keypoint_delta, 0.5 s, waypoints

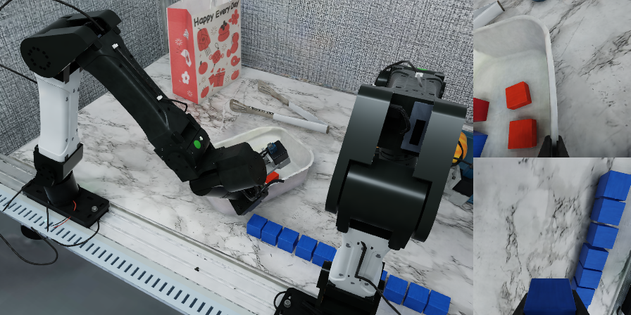R 277 533 492, 19 98 -7, -34 0 -94, 30. L 53 596 615, 58 62 53, 47 27 -84, 5. Camera 658, 0 64 77, 100 0 0

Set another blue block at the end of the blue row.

R569532400500499476499500510 L500500500498499504502501497
